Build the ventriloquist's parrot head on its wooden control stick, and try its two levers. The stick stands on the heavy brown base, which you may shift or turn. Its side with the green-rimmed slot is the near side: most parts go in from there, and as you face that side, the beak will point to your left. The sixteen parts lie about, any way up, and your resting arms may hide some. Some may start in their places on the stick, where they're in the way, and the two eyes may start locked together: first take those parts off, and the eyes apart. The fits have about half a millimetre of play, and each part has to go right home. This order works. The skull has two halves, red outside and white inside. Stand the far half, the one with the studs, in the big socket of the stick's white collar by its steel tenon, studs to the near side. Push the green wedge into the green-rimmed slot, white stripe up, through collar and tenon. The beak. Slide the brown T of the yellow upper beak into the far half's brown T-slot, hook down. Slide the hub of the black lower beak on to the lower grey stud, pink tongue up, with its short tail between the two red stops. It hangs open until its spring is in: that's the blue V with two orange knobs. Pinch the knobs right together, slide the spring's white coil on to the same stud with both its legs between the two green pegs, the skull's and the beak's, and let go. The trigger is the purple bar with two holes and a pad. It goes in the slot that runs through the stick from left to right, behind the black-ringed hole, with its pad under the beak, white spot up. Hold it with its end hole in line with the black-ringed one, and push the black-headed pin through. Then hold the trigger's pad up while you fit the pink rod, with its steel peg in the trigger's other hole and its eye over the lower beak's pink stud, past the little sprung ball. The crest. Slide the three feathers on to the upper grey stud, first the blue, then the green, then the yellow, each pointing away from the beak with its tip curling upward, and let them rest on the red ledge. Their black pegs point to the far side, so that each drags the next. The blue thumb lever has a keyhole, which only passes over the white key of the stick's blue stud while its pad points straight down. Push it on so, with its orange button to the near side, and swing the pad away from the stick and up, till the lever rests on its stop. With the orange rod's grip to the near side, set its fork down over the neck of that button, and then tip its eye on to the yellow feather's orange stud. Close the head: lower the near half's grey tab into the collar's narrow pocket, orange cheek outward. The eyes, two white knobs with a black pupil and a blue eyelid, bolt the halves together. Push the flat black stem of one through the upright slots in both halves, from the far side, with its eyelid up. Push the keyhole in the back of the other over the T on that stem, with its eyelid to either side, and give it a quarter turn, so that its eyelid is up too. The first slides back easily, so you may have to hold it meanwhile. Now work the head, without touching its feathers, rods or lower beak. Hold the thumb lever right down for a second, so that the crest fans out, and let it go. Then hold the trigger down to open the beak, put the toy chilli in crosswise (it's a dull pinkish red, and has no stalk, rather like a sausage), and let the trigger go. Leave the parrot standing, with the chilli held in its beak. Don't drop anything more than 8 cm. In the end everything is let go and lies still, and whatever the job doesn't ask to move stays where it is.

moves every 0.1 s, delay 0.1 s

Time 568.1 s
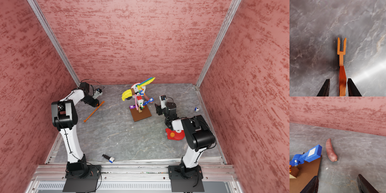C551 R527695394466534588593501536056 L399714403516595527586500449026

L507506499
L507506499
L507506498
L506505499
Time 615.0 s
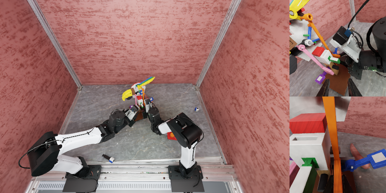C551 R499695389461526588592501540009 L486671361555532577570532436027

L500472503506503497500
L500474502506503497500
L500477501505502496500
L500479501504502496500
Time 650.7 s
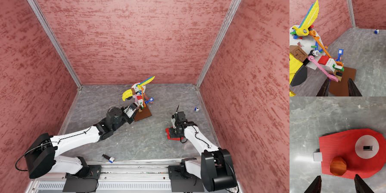C551 R550712338490596525599507513048 L486664362559526577569534436027

R500517502
R500515502
R500515501
R500516500
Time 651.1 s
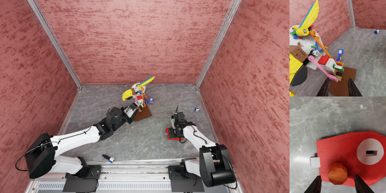C551 R550715340490596525599507513048 L486664362559526577569534436027

R500517499
R500514498
R500511498
R500508497
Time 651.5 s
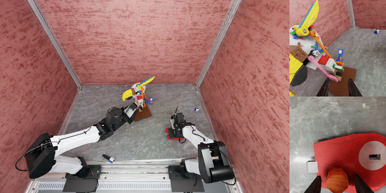C551 R550718341490596525599507513048 L486664362559526577569534436027

R500508497
R500509495
R500509495
R500508495
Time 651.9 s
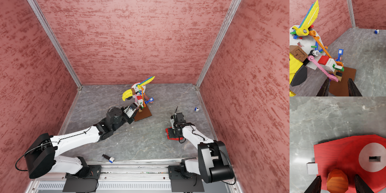C551 R550718341490596526599506513048 L486664362559526577569534436027

R500508495
R500507495
R500507494498500499460
R500508494498500499460
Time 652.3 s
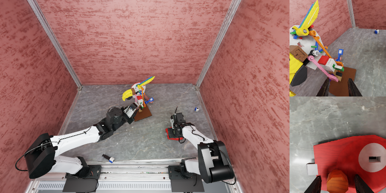C551 R550718342491596527599506513039 L486664362559526577569534436027

R499508493497499500471
R499508493497499500472
R499508493497499500472
R499508493
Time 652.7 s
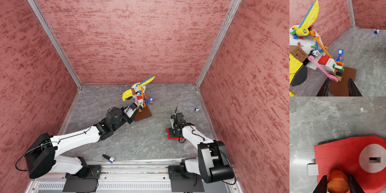C551 R550718342492596527599505513030 L486664362559526577569534436027

R499508493
R499508493
R499508493
R499508493
R499508493
R499508493
R499508493
R500495491498498498490 L489507499498502497500
R500483489498497497490 L478514498495504494500
R500472493503495493490 L469521499493506491500
R500462502509493491490 L469518499493508486500
R499463512513493491490 L477516502493511482500
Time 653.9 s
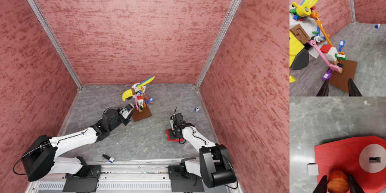C551 R549716339492597525599504515030 L479671363559530575569531434027

R500469515513494491490 L482517505493513481500
R502479512510496492490 L492510504495512483500
R502480512510496493490 L497514507495513484500
R501478514512496493490 L499516509495513483500
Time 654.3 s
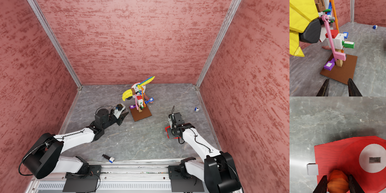C551 R548709341496594534597496522030 L469681367566529569568514428027

R500476516512496494490 L497517513495512484500
R495471520517493493490 L500508506498509488500
R490465525521490491490 L505493498502508491500
R484459528526487491490 L507485495504506493500
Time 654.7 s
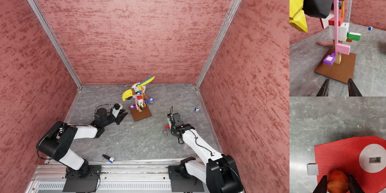C551 R547706342499591541595488528030 L467689371574526563565501424027

R483457529527487490490 L504489496502504495500
R484457529527488491490 L502494496501503497500
R484459528527488490490 L501497497500502497500
R484459527527488491490 L500498497
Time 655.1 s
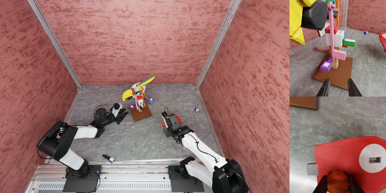C551 R541699346498583556589476538030 L468687371577522561562501422027

R482459525528488491490
R482459524527487492490
R481457524528487492490
R480455524528487492490
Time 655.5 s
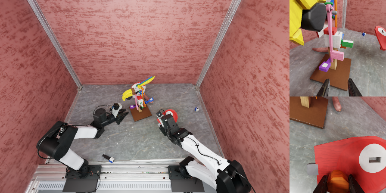C551 R535692351494571571580461546030 L468686370578520560561500421027

R478454523529487493490
R477453522529486493490
R477453521529486494490
R477452520529485493490
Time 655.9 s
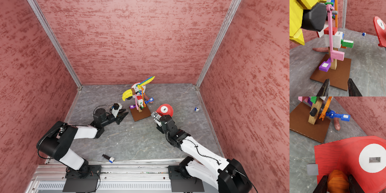C551 R527685356486554583567444549030 L468686370578520560561499421027

R476452519529485493490
R476454518529484493490
R475455517529484493490
R474456516529483493490
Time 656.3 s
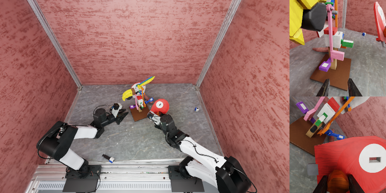C551 R521678361476538589553428545030 L468686370578520560561499421027

R475454515530483493490
R474454514530483492490
R476454513530483492490
R476455513530483492490
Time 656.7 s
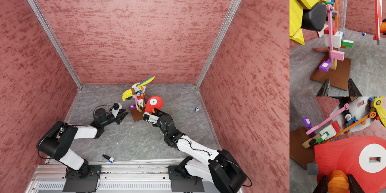C551 R514673365464525590537415538030 L468686370578520560561499421027

R477456512530483492490
R477457512530483492490
R476456511530483492490
R476455513530484493490
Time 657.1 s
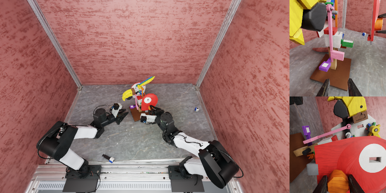C551 R507671368451515586521406528030 L468686370578520560561499421027

R476452515531485493490
R480457520528488494490
R485465522523492495490
R489470521519495496490
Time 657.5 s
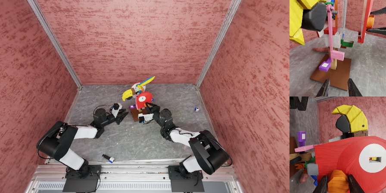C551 R501669373440507579507401514030 L468686370578520560561499421027

R492473518516497498490
R494473516514499500490
R496475515512500501490
R497476514511500501490
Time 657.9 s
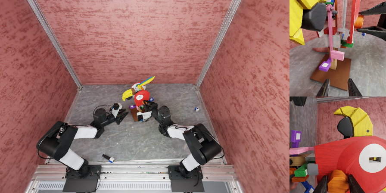C551 R498669378437505577501400507030 L468686370578520560561499421027

R498477514510500502490
R499478514509500502490
R499479514508500502490
R499479512508501502490
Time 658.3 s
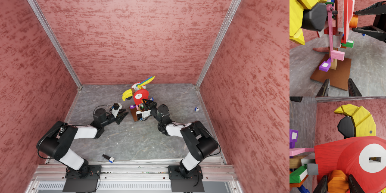C551 R497669380436504577500400505030 L468686370578520560561499421027

R500479509508501502490
R501479507507501502490
R501479506507501502490
R501479506507501503490
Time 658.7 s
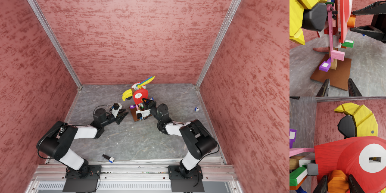C551 R496669382436503577500400504030 L468686370578520560561499421027

R501479506507501503490
R502481506506501503490
R501482505506501503490
R501482504506501503490
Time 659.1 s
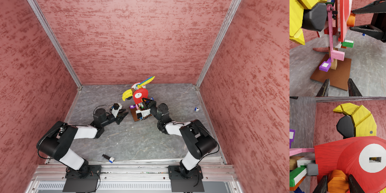C551 R496669382436503576500400503030 L468686370578520560561499421027

R501482504506501503490
R501483500506501503490
R502482496506501503490
R503481493506501503490
R504480491506501503490
R504480491506501503490
R504481495505502502490
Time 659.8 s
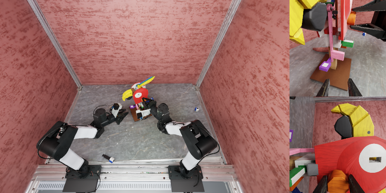C551 R496667382435501576500400501030 L468686370578520560561499421027

R503487500503503501490
R503491502501503500490
R502490503501503501490
R502491502
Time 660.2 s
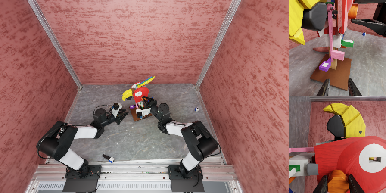C551 R496664382436498577501400498030 L468686370578520560561499421027

R501493500
R502496500
R502496500
R502496500
R501496499
R501496499
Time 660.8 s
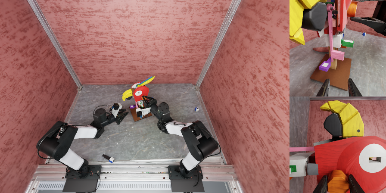C551 R497663382437497578502400498030 L468686370578520560561499421027

R501495499
R500495498
R499496498
R499498499
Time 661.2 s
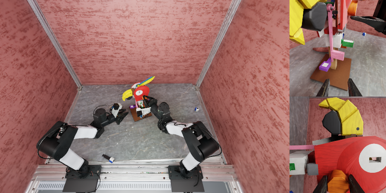C551 R497662383438497579502400498030 L468686370578520560561499421027

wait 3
R498500503500499500490
R497500505500498499490
R497501506
R497506507
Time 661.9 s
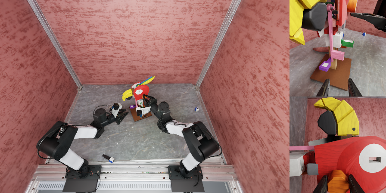C551 R497660383438495579502400496030 L468686370578520560561499421027

R498512508498499498490
R497516508497499498490
R497518508497499498490
R498517506497499498490
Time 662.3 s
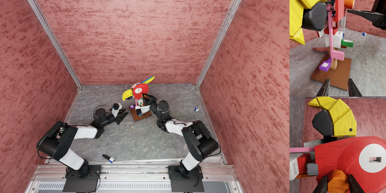C551 R496659384438495578503400495030 L468686370578520560561499421027

R499515505
R499512504
R499511503
R499510503
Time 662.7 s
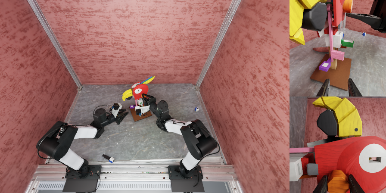C551 R496661385438496578502400497030 L468686370578520560561499421027

R500510503
R500510504
R499508503
R500503501
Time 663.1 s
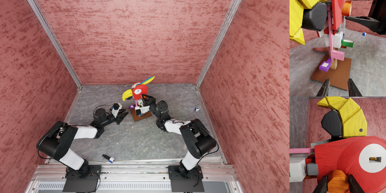C551 R495663385438498578501400499030 L468686370578520560561499421027

R501498501
R502497501
R502498501
hold
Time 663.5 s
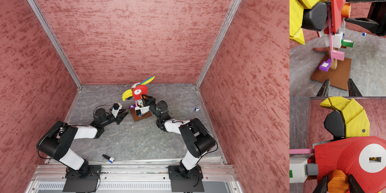C551 R495664386437498578501400498030 L468686370578520560561499421027

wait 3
R499501499
R498501498
R498502498
R497503499
R498503499
R498503499
R499502499
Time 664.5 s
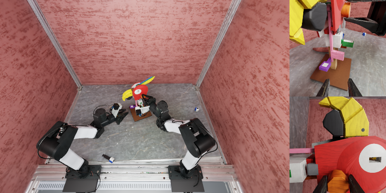C551 R495664386437497578501400498030 L468686370578520560561499421027

R499502499
R499502499
R499502499
R500502500
R500502500
R500502500
R500502499
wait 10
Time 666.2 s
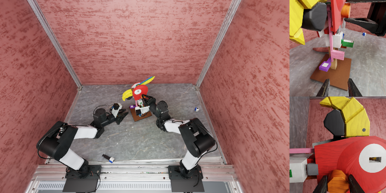C551 R495664386437498578501400498030 L468686370578520560561499421027

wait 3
R501501501
R502502502
R502502502
R502503501
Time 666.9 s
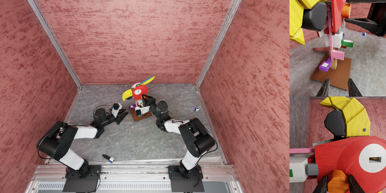C551 R495664386437497578501400498030 L468686370578520560561499421027

R502503502
R502503502
R502502502
R503502501
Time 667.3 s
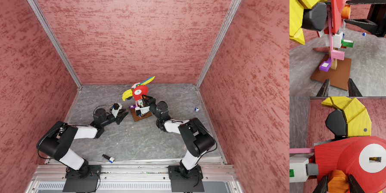C551 R495665386437498578501400498030 L468686370578520560561499421027

R501501500
R500501499
hold
R499501500
R500501500
hold
R501501501
R501502500
R500503500
R501503500
R500502500
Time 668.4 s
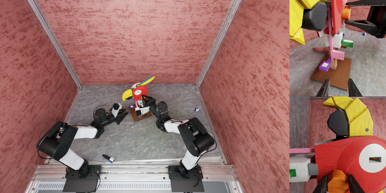C551 R495665386437497578501400498030 L468686370578520560561499421027

R500502500
R500502500
hold
hold
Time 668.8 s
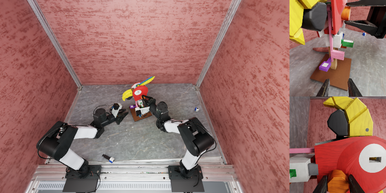C551 R495665386437497578501400497030 L468686370578520560561499421027

hold
hold
R500502500
hold
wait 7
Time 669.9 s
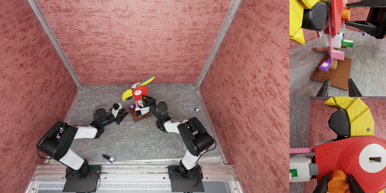C551 R495666386437497578501400498030 L468686370578520560561499421027

R500503500
R500505500
R500507500
R500508500
R500507500
R500507500
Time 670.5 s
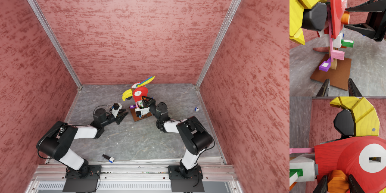C551 R495668386437498578501400498030 L468686370578520560561499421027

R500504500
R500504500
R500504500
R500504500
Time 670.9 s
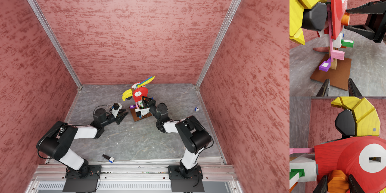C551 R495669386437497578502400497030 L468686370578520560561499421027

R499504500
R499504500
R500504500
R499504500
R500504500
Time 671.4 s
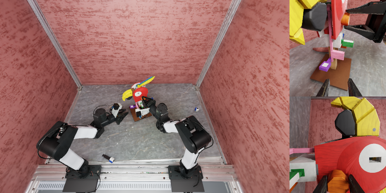C551 R495669386437496578502400497030 L468686370578520560561499421027

R500504500
R500504501
R500504500
R500504500
R500504500
R500503501
R500503501
R500503501
R500503500
R500503500
R500503500
R500503501
R500503500
R500503501
R500503501
R500503501
R500502500499500500519 L499506493498503504517
R500501500500500500519 L497511485495506508517
R500501500500500500518 L496516478493508512509
